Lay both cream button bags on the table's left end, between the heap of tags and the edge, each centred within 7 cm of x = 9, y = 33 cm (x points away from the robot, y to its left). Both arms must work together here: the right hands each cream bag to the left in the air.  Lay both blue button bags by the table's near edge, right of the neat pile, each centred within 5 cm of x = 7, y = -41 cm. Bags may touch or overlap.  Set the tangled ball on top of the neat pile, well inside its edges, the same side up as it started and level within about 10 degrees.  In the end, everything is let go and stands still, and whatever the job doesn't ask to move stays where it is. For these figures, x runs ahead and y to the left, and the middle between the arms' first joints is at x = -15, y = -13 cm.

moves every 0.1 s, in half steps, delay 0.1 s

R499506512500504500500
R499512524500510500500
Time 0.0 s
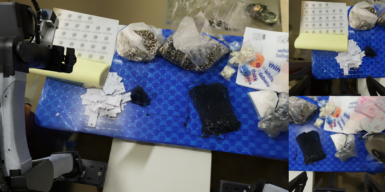C569 R611652310505589546599500487093 L437649337507588547599501484093

R494534549498518502500
R488556568496524504500
R476586589493536507500
R470600606493546507500
R461610615495556507500
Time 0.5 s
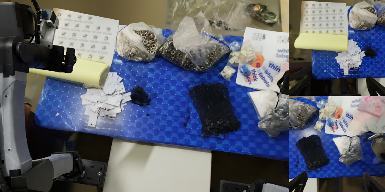C569 R606661321506591541598503479093 L437649337507588547599501484093

R462614619498564504500
R459616616500566502500
R459614616504566500500
R457616612504560498500
R457610614506556497500
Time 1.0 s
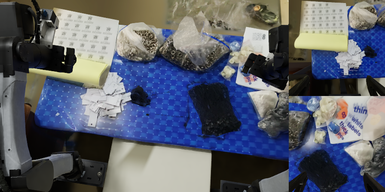C569 R593690344515595529586502449093 L437649337507588547599501484093

R465596609507542495491
R471588598507530495491
R488568572505518493477
R500554552503508494482
R508534531501504494483
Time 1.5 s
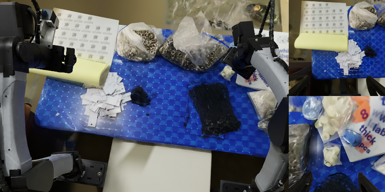C569 R586710361519595526577502436067 L437649337507588547599501484093

R510522519499504494492
R509512511499504494500
R509508507499502494500
R508506503499502494500
R510506501497502492500
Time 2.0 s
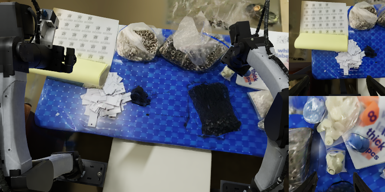C569 R586712363519594527577503436060 L437649337507588547599501484093

R510506499497502492500
R510506499497504492500
R510508497497502494500
R508506497
R504502496
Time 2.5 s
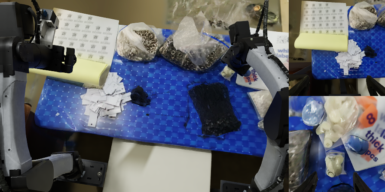C569 R587712364522594527576501436060 L437649337507588547599501484093

R502502496
hold
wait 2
R495512509502498502500
R492524517506496501500
R488548516506494501500
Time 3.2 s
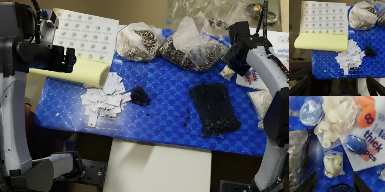C569 R587713364523594527576500435060 L437649337507588547599501484093

R483568512504492502500
R486572500500494500500
R488562497498494500500
R490540497
R492526499500496500500
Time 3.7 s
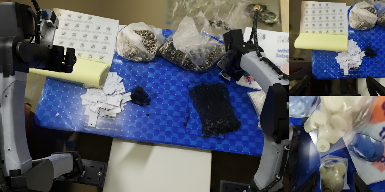C569 R587725363523594526577499436060 L437649337507588547599501484093

R492516499
R492512499
R494510497
R494510497
R494508497
R494510497
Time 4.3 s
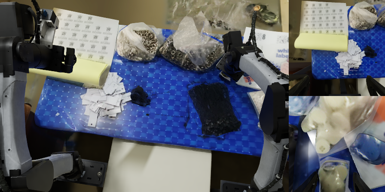C569 R587725364522594527577500436060 L437649337507588547599501484093

R493508495
R495508495
R497508492
R497508490
R497514490
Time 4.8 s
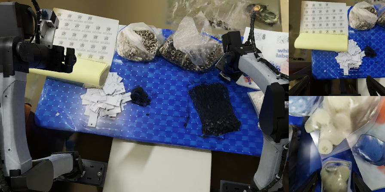C569 R586725365523593528577500437060 L437649337507588547599501484093

R497518490
R497518490
R499518488
R499518488494498503500
R499518488494498503500
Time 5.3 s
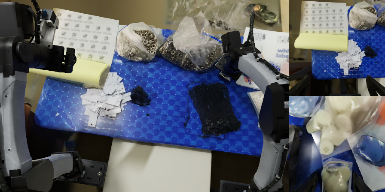C569 R586725365523593529578500437060 L437649337507588547599501484093

R499518488495498505500
R499518488495500505500
R498518486495500505500
R498518486493500505500
R498518486493500505460
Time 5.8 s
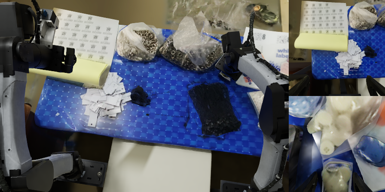C569 R586725365524593530578500437060 L437649337507588547599501484093

R498518486493500505460
R498518486493500505460
R498518486493500505464
R498518486493500505464
R498518486493500505464
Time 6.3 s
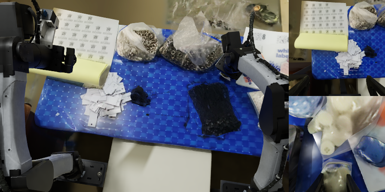C569 R586725365524593530578500438036 L437649337507588547599501484093

R500512480490500503490 L510498503505504495500
R499506476488500503490 L523496507509506491500
R499488476487500506490 L543492509518512482500
R497470478487500506490 L563484509527518475500
R490438485494502515490 L579478503534526466500
R484408500507504523490 L591472501541530459500
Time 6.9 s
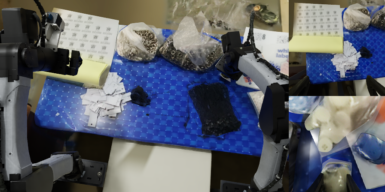C569 R586725363523594526578498438036 L442652337515586549598495479093

R465374496525508541490 L597472501545536454500
R448340486539512556490 L600470498548542450500
R439324459547514573490 L598468496548544448500
R433330447548514583490 L596464495548548448500
R432350440545512589490 L594462491548550448500
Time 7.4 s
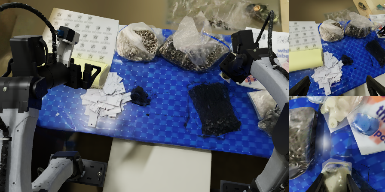C569 R578706352497593536572527436036 L459654333550564559586475455093

R431360444541508590490 L591462487546552450500
R426366450539502592490 L589462483545556452500
R420362457539498592490 L586458482543558453500
R409360464539492592490 L586460480541560455500
R400356470537486592490 L586462476539562457500
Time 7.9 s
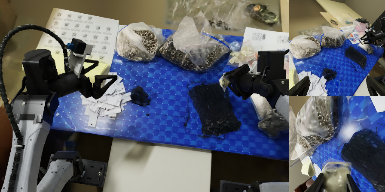C569 R567690337457574552545567441036 L473657331580535549560464429093

R389356479535478593490 L589464473535564460500
R381356482531472591490 L588468476530564462500
R369358485526464587490 L589476483523558469500
R361358482524458586490 L587482490517552474500
R359366480521456576490 L582488496512534482494
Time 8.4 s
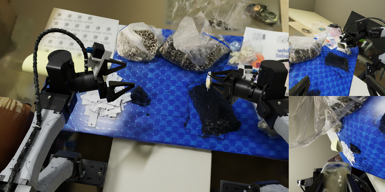C569 R545675333422539550512586451036 L491659329597514519523461411093

R363382480516454567490 L577494501509518489494
R381404482512460551490 L563490501507508493495
R401414483513466541490 L553492504507502495500
R432424488513476529490 L535494506504500498500
R451428494516482520490 L527492503504500498500
